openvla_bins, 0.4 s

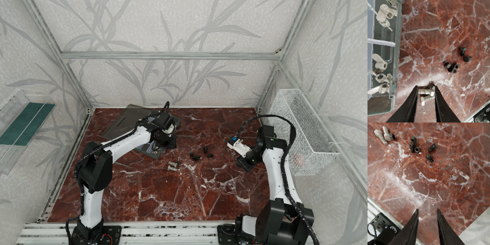R 248 178 805, -26 39 88, 72 -53 45, 31. L -58 122 934, 37 39 84, 91 3 -41, 28. Camera 888, 0 -64 -77

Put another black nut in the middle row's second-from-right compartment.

128 128 128 128 128 128 85 146 138 131 147 160 173 80
